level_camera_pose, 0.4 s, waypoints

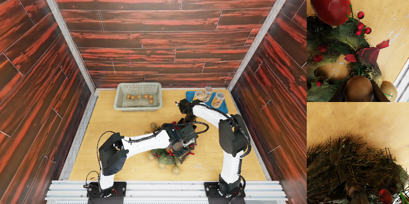R 179 825 422, -16 97 -18, 79 2 -62, 0. L 139 776 302, 28 95 15, 44 1 -90, 38. Camera 892, -1 77 64, 100 1 0
R545706355484597482579502438000 L535694326528595515544501410038

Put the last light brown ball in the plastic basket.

R546714356488597481579498439001 L523681338526594522556504417032
